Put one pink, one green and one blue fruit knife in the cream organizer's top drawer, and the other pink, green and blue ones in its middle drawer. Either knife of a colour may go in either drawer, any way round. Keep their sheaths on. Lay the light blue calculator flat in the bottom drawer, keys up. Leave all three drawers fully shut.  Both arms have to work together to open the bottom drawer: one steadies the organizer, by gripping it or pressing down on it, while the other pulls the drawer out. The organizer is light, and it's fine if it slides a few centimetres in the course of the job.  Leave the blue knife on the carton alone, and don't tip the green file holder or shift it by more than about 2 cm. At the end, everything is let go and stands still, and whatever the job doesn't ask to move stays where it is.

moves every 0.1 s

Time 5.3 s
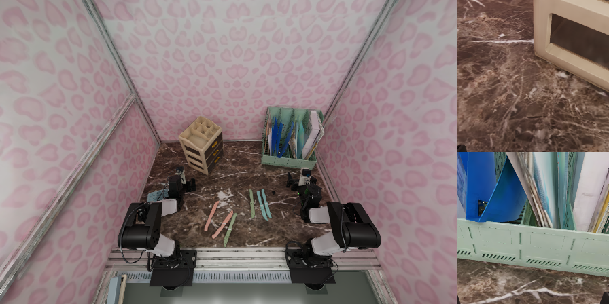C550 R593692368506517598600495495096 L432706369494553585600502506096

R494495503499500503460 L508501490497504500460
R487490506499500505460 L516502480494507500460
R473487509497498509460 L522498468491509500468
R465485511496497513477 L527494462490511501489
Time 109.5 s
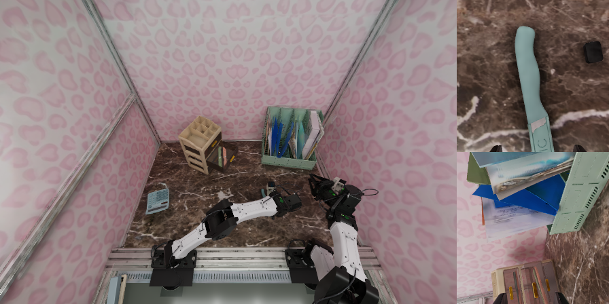C550 R594669349475525593506597476033 L550712335498586552600502499049

L504534509497501498500
L503533507498501498500
L501533505
L500529503
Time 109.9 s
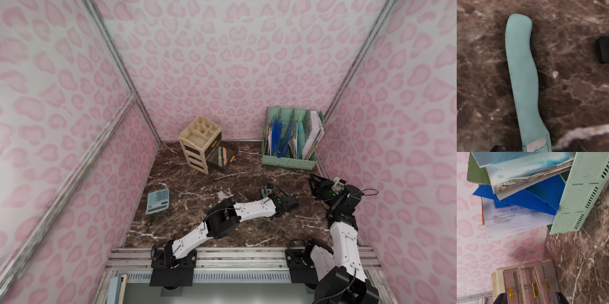C550 R594669349475525593506597476033 L550720336499586551600501499049

L501524503500500499500
L500519503
L498520502500500501500
L497520501499500501460
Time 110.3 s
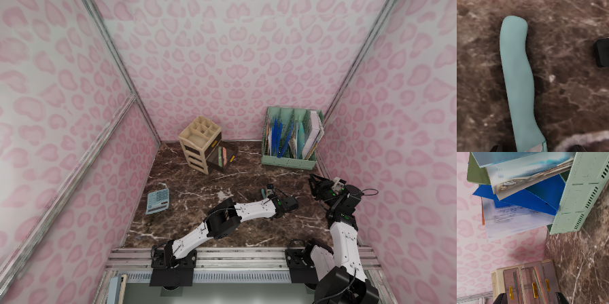C550 R594669349475525593506597476033 L551720337500585553600500499041

L497520500498500501460
L498514499497500501468
L499508499497500500480
L499508498497500500480
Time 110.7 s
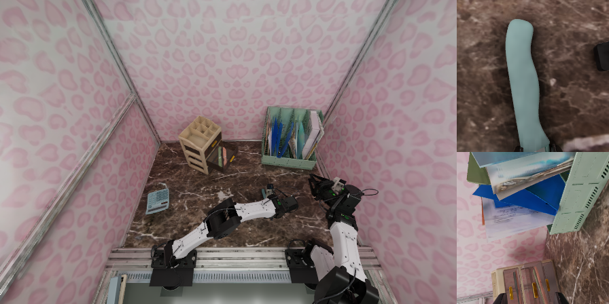C550 R594669349475525593506597476033 L551720337500584554600500500021

L500508499497500500480
L501501499497500499490
L501494499497500499490
L501480499497500499490
L500467500
L493454508498501498490
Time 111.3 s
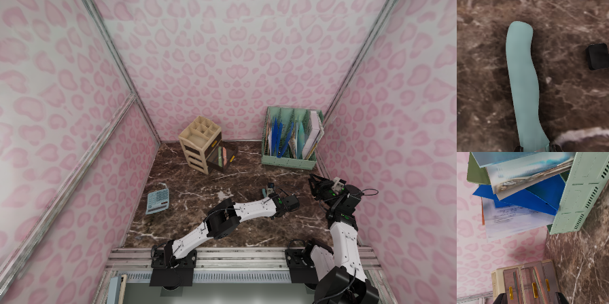C550 R594669349475525593506597476033 L551717337500585553600501499021

L485447514497501499490
L476449524498502499490
L473449532500502497490
L474455532501503496490
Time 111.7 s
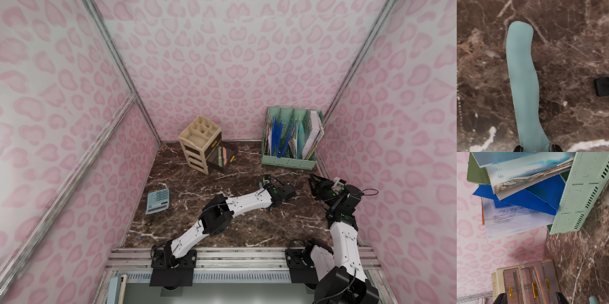C550 R594669349475525593506597476033 L545706344499586551600501500021

L471463528501503499490
L471468524500504501490
L469470522499505503490
L476473516499504502490
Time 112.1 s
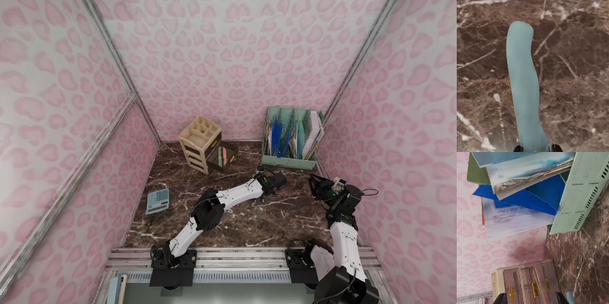C550 R594669349475525593506597476033 L536700352497586551600504499021

L472462523500504500490
L469453531501504499490
L463442540503505497490
L461433548505504496490
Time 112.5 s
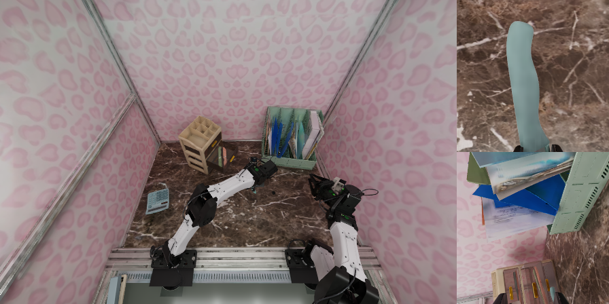C550 R594669349475525593506597476033 L527694360495587550600506498021

L465440544504505497490
L471452537503506498490
L476468527500507500490
L475477524499506501490
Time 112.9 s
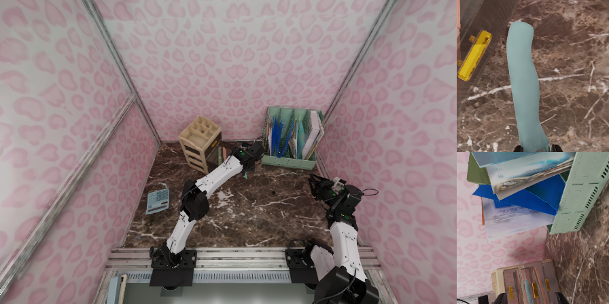C550 R594669349475525593506597476033 L516680374497585553600505498021

L473478525500506501490
L472482528500505501490
L472489531501505500490
L474491535503504498490
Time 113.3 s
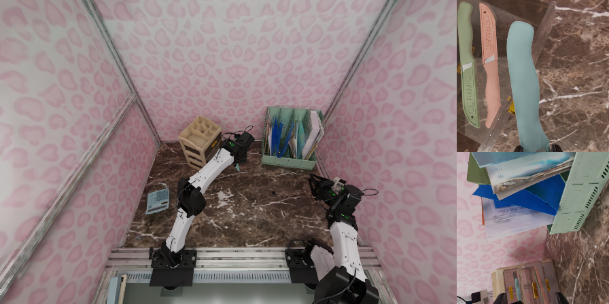C550 R594669349475525593506597476033 L506674383497585553600506496021

L476493537504504497490
L486493530504504496490
L485500527503505497490
L485505525502505498490
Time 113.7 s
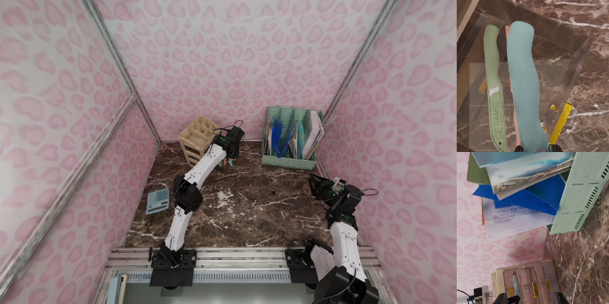C550 R594669349475525593506597476033 L497674391498584554600506495021

L483509523501505499490
L481511522500503500490
L488509517500503499490
L492501519503504498490
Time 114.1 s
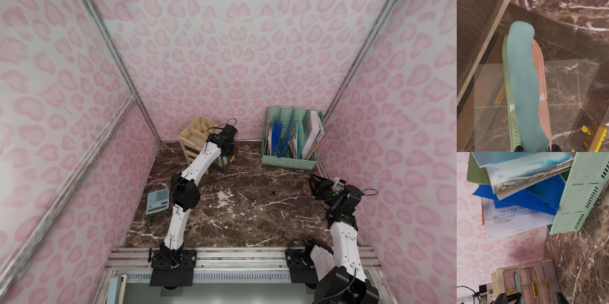C550 R594669349475525593506597476033 L490676396497585553600507495021

L494492522505504496490
L494490517505503497490
L495491511504501498490
L498492504503501499490
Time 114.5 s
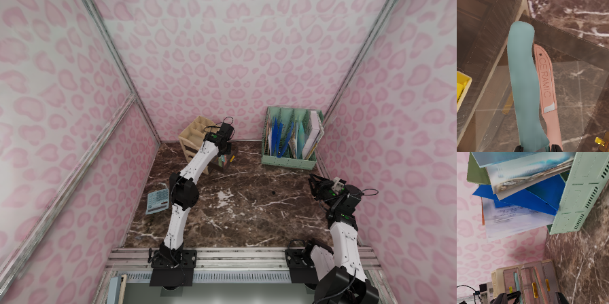C550 R594669349475525593506597476033 L488676399498585553600506494021

L502493503503501499490
L501493503503501499490
L501493503503501499490
L500493503
L500493503
L500493504
L500492504503501499490
L500492504503501499490
L500492504503501499490
L501492503503501499490
L501492503503501499490
L501492503503501499490
L501492503503501499490
R494504502500500500467 L503493504503506499490
R488508505500499500467 L505493504503511499490
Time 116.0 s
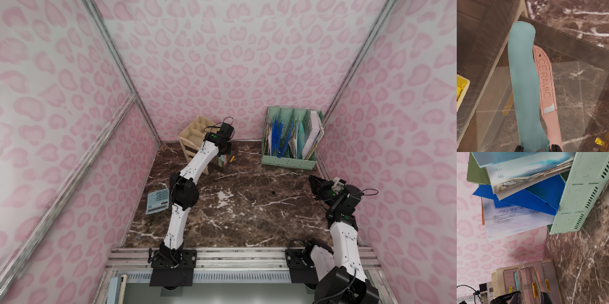C550 R594669349475525593506597476007 L488677399498584554599507492020

R476514508499497501486 L505499502503511498490
R467517511499496501500 L503502501502509498490
R465517513499496502500 L502500502503507497490
R466514513501497501500 L502498505505504496490
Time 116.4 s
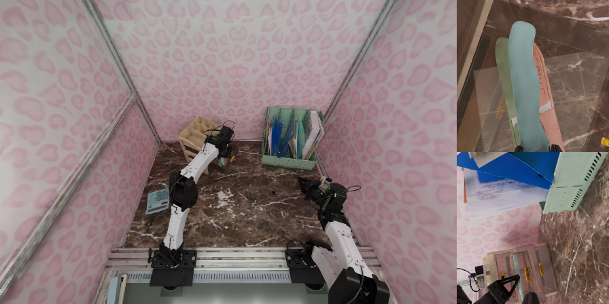C550 R581675352465528590508596473000 L489683398501586551598509483020

R468511514502497501500 L502500504505502495490
R467508514503497501500 L502501504504500495490
R479503512504500501500 L502495505505500495490
R478503512504500501500 L502499506503499495490
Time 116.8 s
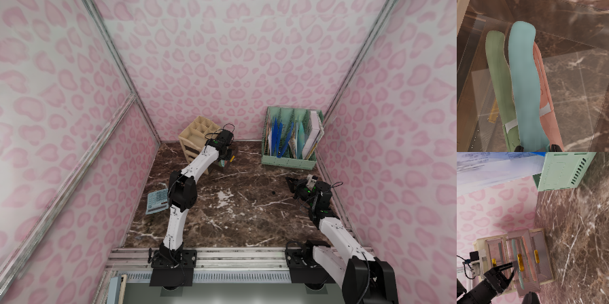C550 R570679354458528586509596473000 L489687398502586551598508482020

R474504512505499501500 L500507505500498496490
R464508513504496501500 L500514505498498497490
R476505510503498501500 L499514504497498497490
R477496513506499502500 L499514503497498498514
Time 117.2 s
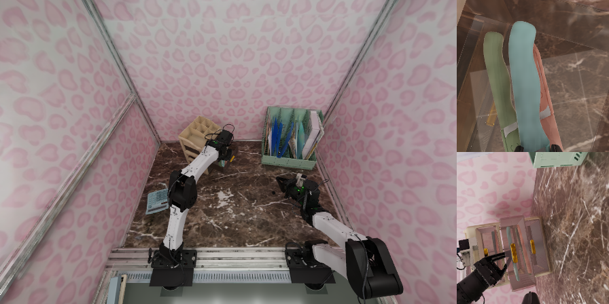C550 R559683357453529583511596473000 L489688399503586552598508482020

R474490517508498502500 L499512502497498498510
R463489520508496503500 L499509501497498498509
R471486519508497503500 L499508501497498498500
R472485519509498503500 L499507501497498498500
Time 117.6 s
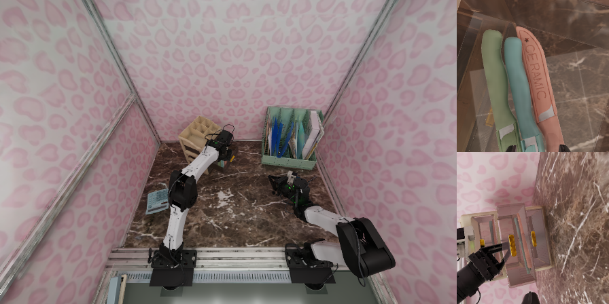C550 R549685361448526581512597477000 L489689399502586551598508482030

R469490517508497503500 L499506501497498499500
R461498517506495503500 L500506501497499499500
R471497513505497503500 L500505501
R471495514505497503500 L499503501499499499500
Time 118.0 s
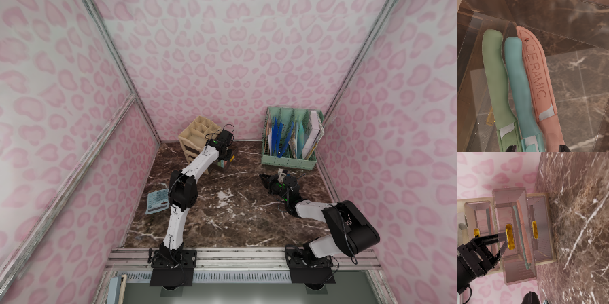C550 R538687364442525578513597479000 L489689399502586551598508482030

R468495515506496503500 L499501501
R460499517505494503500 L499498502501499500500
R469500512504496503500 L499497502
R470500510504496503500 L498489501
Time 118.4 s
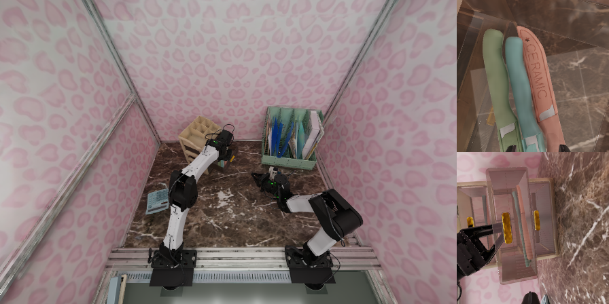C550 R528690367437523574514597482000 L489689398502586551598508482030

R467500511504495504500 L498480500503499501500
R458503512503493503500 L498471500504500501500
R467503509502494503500 L498474500504500501500
R466502508503492502500 L496468495504500501500
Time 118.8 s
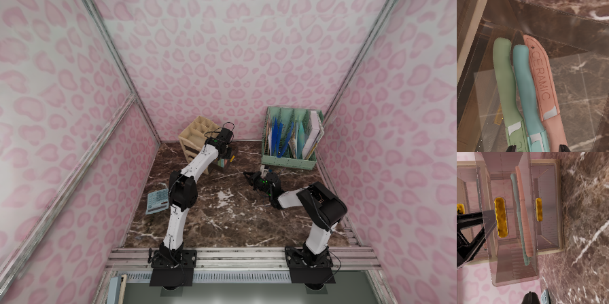C550 R517692370431521570514598484000 L488685399501585552598510483030

R464503509504490502500 L495463490504500500500
R457506510504488501500 L495456487504500500500
R470510515502485500500 L493456476506500498500
R487510522500484499500 L490461466506499497500
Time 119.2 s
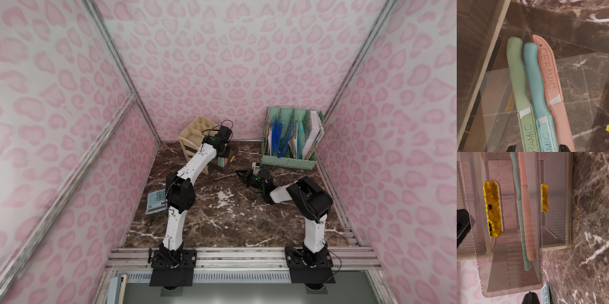C550 R506694374423518562514598488000 L486678395500585553598511483030

R498510522499486499500 L490473464504499497500
R508508522498486498500 L489478467504498497500
R510507517498485498500 L488485469504498497500
R510504516498483499500 L484491463503498498500
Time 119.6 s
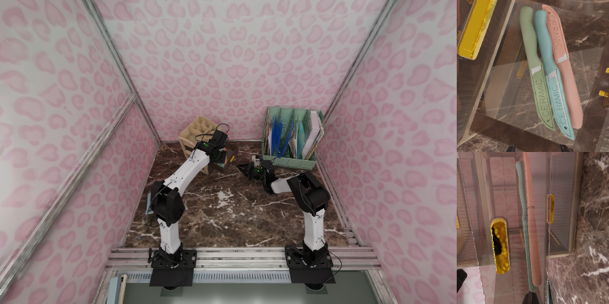C550 R509692384417517553515598491000 L481673382500584554598511483030

R507505509498487499500 L490490474503498498500
R503509502497490499500 L490487476504499496500
R499512496497492499500 L488490474503500495500
R497510498498494499500 L483496465501501496500
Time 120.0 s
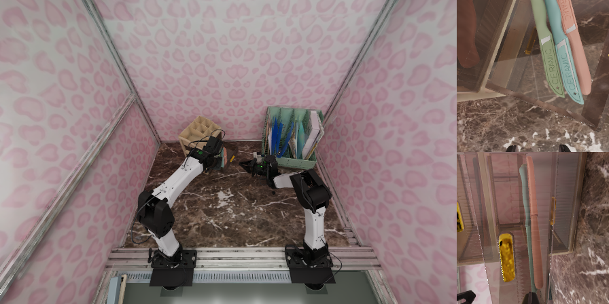C550 R512692386414517547515598491000 L477672374500584555598510483030

R499508501498496499500 L488494473501502496500
R498507501499497499500 L492492479501502496500
R499507501 L493496483500501497500
R500508501 L492501481
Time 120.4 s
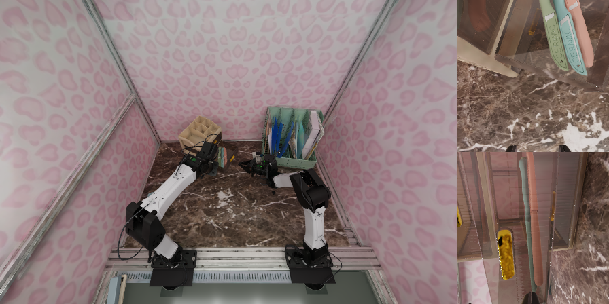C550 R511692385412518544515598492000 L473671365502584555598509482030

R500508501 L491501482498501498500
R500508502 L492500484
R500508502 L494499488
R500505501499500500500 L495501489498500499500
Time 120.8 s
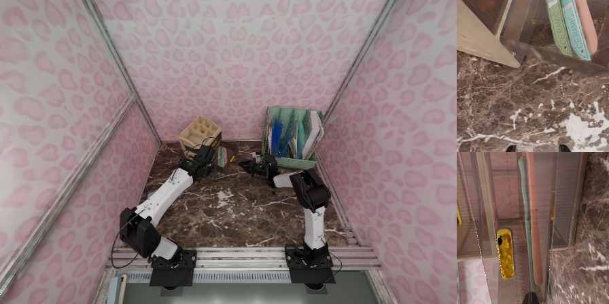C550 R511692385412518544516598492000 L471671361503584554598508482030

R500502501500501500500 L495502490
R500502501 L497501494
R500502501 L498499497499499499500
R501502501 L500496502501499499500
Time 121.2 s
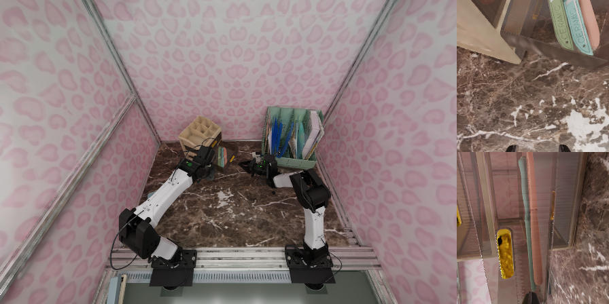C550 R511692385412518544516598492000 L470672360503584554598509482030

R501502501 L501496502
R501502501 L501496502
R501502501 L500496502
R501502501 L500496502
R501502501 L501496502
R500502500 L500496502
R500502500 L500496502
R500503500 L500496502
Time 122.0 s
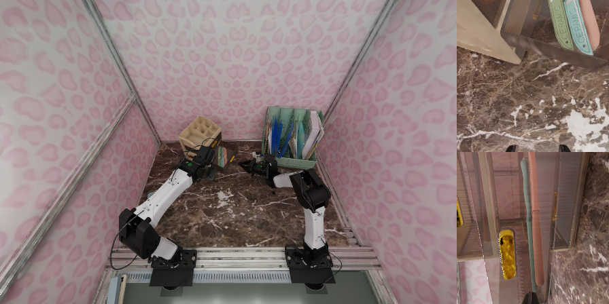C550 R511692386412517544515599492000 L470672360503584554598509482030

R501503500 L501496502
R500503500 L500496502
R500503499 L500496502
R500503499 L500496502
R500503500 L500496502
R500503500 L500496502
R494508505497502500500 L501496502
R488512511496503499500 L501496503
R480512518496503499500 L501497502
R471509520497501499500 L500499502
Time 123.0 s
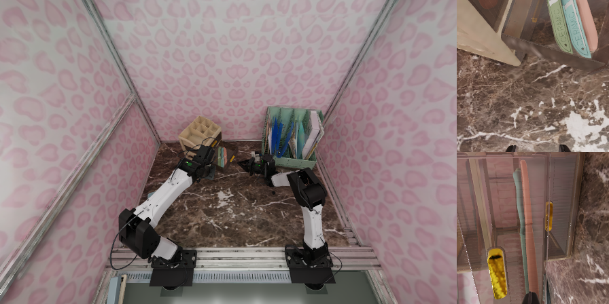C550 R510694389413518547515598490000 L470671360503584554598508482030

R469506517 L500499501
R471506513
R471507513497501499500 L500498502499500499500
R469508514496501499500 L500497504497502499500
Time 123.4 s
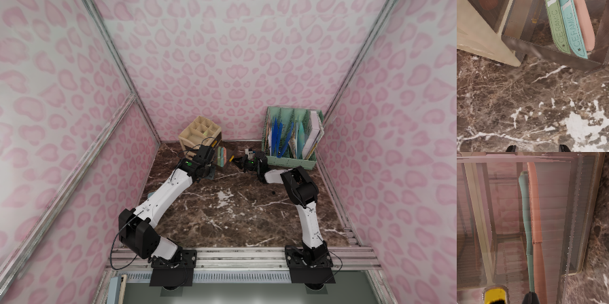C550 R501694394413517546515598491000 L470670360503584555598508482030

R466507515497501499500 L497487513498504498525
R465507515496501499500 L494480520498507498525
R472508511496501498500 L495483517498507498514
R474508510496501498500 L496481517498509498500
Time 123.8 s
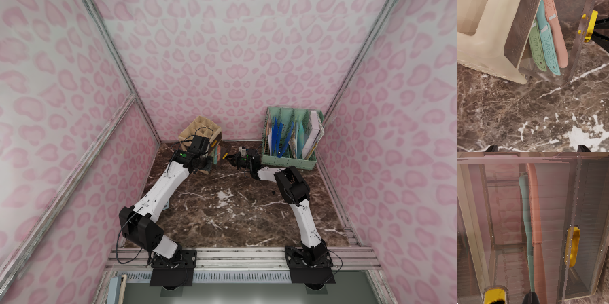C550 R491694399413517547515599491000 L468662367506582557598506481055

R474508509496500498500 L497482517498511498500
R472508511497500499500 L495478522498512498500
R478508507497500499500 L497487514497510499500
R479508506497500498500 L500489515497512498500
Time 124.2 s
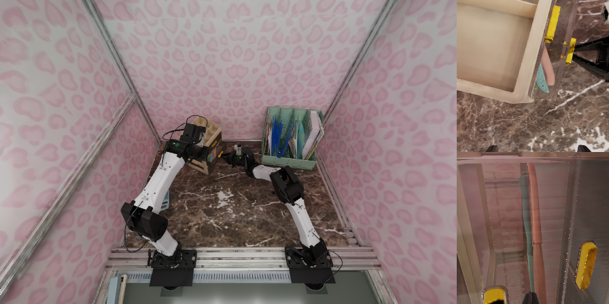C550 R484694403413517547515599491000 L465652376511580559597505475055

R478508506496500498500 L502491518497513498500
R476508507497500498500 L501489524498513497500
R478509506497500499500 L504496531501513496500
R482509503497500499500 L509504533502515496500
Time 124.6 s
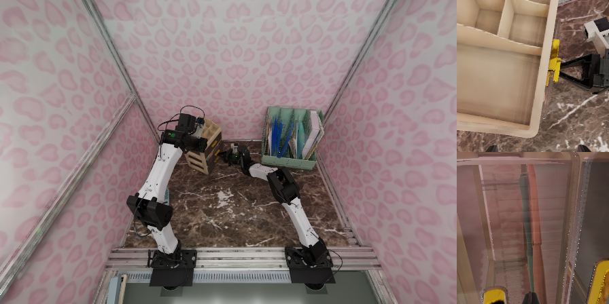C550 R478694406414517547515599491000 L463646385518578560594503467055

R483508502497500499500 L514509538504516495500
R487509501497500498500 L514508531504514496500
R488509500497499498500 L512506524504511496500
R489509499497499498500 L511503517504510496500
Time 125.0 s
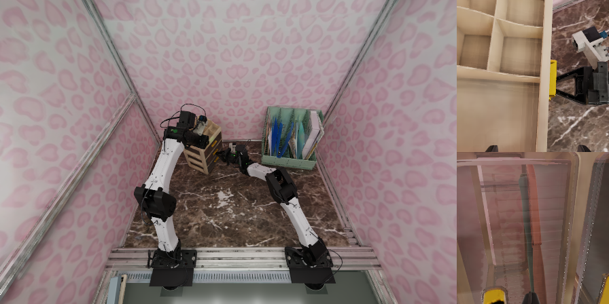C550 R476694408414517547515598491000 L465649393526576559591502458055

R490509498497499498500 L509499513504508496500
R491509497 L507500510502506497500
R493504496499498499500 L505504503500503499500
R494500494501497500500 L504507497497502500500
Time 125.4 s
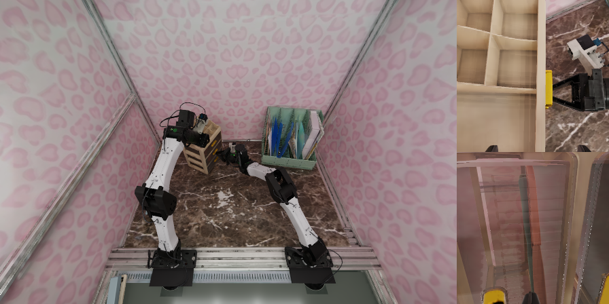C550 R476694408414518547515598490000 L466648395529574561589502455055

R501496490502496501500 L503508496497501500500
R509492487504495501500 L504508496497501500500
R520499482503496501534 L503508497
R527493480505496502534 L503508497
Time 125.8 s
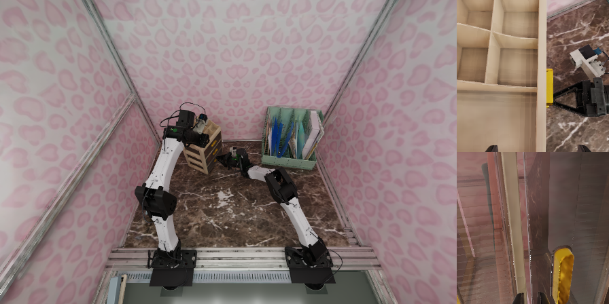C550 R479703403413522544518597486022 L465649395528574561590502456055

R525491487507497503523 L503508497
R519492494509498504500 L504508497497502500500
R512497497509498504500 L503508497497502499500
R507502495507498503500 L503507497498502499500
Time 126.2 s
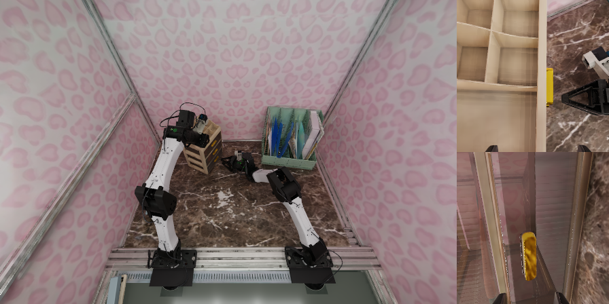C550 R486706400413519545516598489034 L465649394528575560590502456055

R504506495505498502500 L504507497
R503512496502498500500 L505507497
R504517496 L505506498
R504521496 L505504498
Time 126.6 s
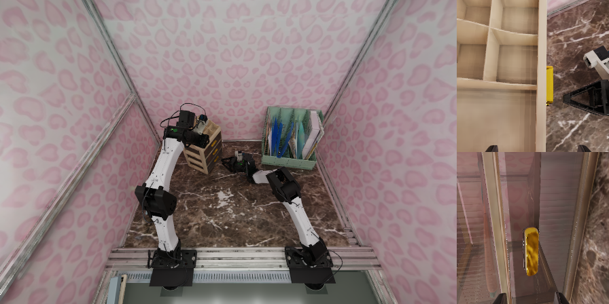C550 R486706399412517545515599492034 L465649394528575560590502456055

R504519496 L505504498
R502512498 L505504498
R501505500499500499500 L505504498
R500500501 L505504498
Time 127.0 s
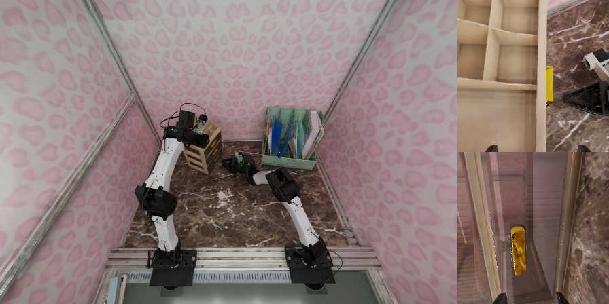C550 R486708399412517545515598492034 L465649394528575560590502456055

R499498502 L505504498
R499497502500500500500 L504502498
R499497502 L504499499
R499497502 L503497499
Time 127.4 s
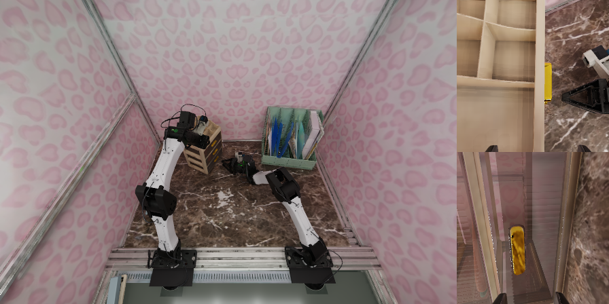C550 R486709399412518545515598491034 L466651394528576558589501455055

R499497502 L502497499
R499497502 L501498499
R499497502 L501498499
R499497502 L502497499
R499497502 L502496499
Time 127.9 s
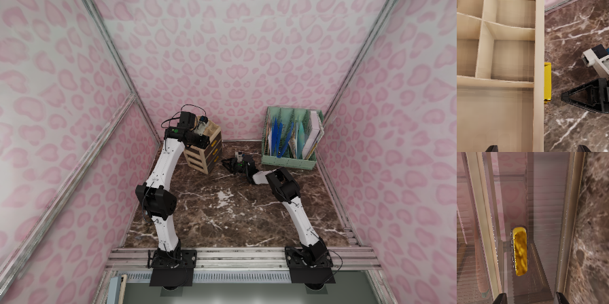C550 R486708399412517545515599492034 L466652394529576558589501455055

R499499501 L502495499
L502495499
L502495499
L502495499
L501495499
L501495499
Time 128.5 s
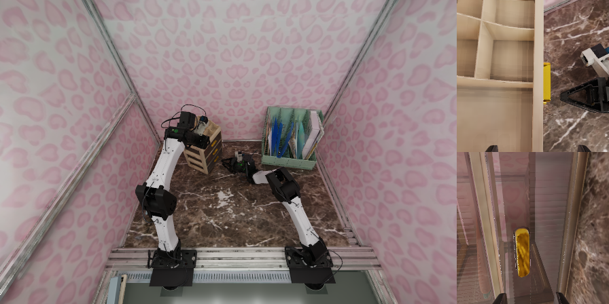C550 R486708400412517545515599492034 L466652394529576558589500455055

L501495500
L501495500
L501495500
R496504503498502499500 L503503503500500500500
R491509506497503498500 L506511507
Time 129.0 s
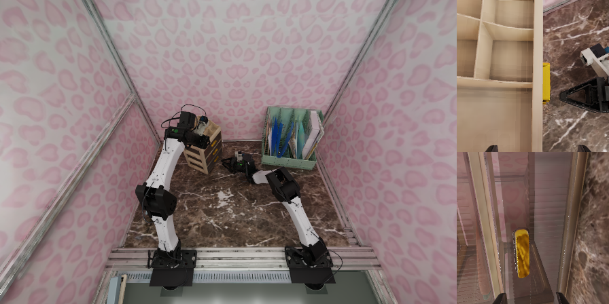C550 R486707400412517545515598491034 L466652394529576558589500455055

R484509510497503499500 L506519510500502500500
R479512512497503499500 L508527512499503499500
R474515509496502498500 L506531514498503499500
R472514507496501498500 L505531516
